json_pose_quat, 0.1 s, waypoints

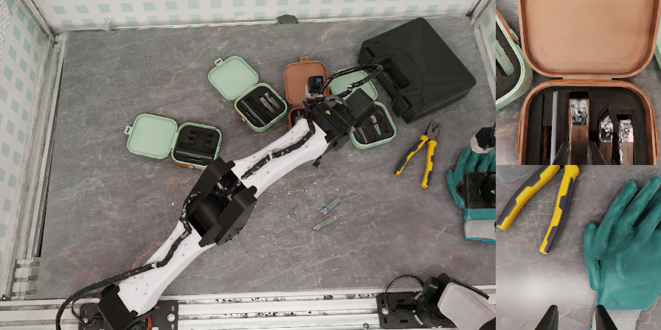R 222 -393 101, 34 1 -94, 0 -100 0, 30. L 414 -100 30, 56 7 -83, 8 -100 -3, 15. Camera -20 47 880, 37 1 -93, -3 -100 -2
{"right": {"position": [0.222, -0.393, 0.101], "rotation": [0.002, -0.985, -0.001, -0.174], "gripper": 0.030}, "left": {"position": [0.414, -0.100, 0.030], "rotation": [0.025, -0.956, -0.034, -0.292], "gripper": 0.015}}

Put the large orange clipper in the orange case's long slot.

{"right": {"position": [0.223, -0.393, 0.102], "rotation": [0.002, -0.985, -0.002, -0.171]}, "left": {"position": [0.418, -0.100, 0.030], "rotation": [0.028, -0.952, -0.038, -0.302], "gripper": 0.028}}
